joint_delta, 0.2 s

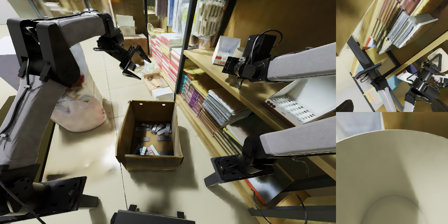R joints -6 74 36 17 26 9, 377 -425 49, 78 -52 -35, -55 -84 0, 84. L joints -18 151 150 -88 61 -49, 427 19 14, -28 -83 -49, 61 -54 58, 91. Camera -68 2 277, 64 -16 -75, -15 -98 8

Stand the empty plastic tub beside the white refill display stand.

R496504473518493492459 L500500500500500500501
